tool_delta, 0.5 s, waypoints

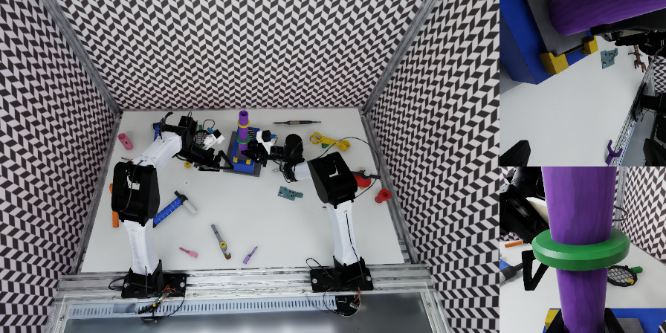R -1 830 546, -99 0 15, 15 0 99, 30. L -79 828 462, 78 62 -11, 55 -76 -34, 94. Camera 943, 2 87 49, 100 -2 0

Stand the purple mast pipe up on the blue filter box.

R499500501497499500513
